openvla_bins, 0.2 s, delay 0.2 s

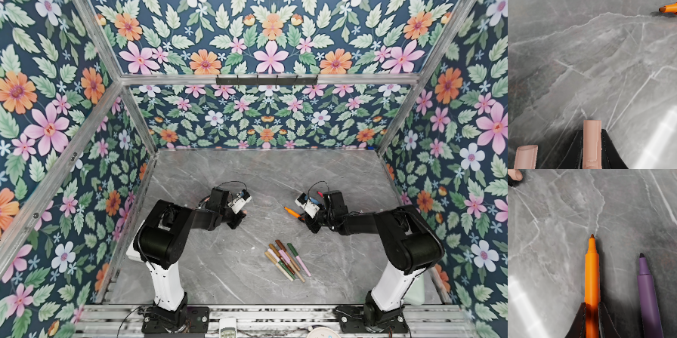R 196 198 979, -56 13 82, 63 -58 52, 14. L -49 188 997, 54 14 83, 65 57 -51, 14. Camera 903, -1 -64 -77

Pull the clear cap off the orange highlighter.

128 128 128 128 128 128 0 128 128 128 128 128 128 0
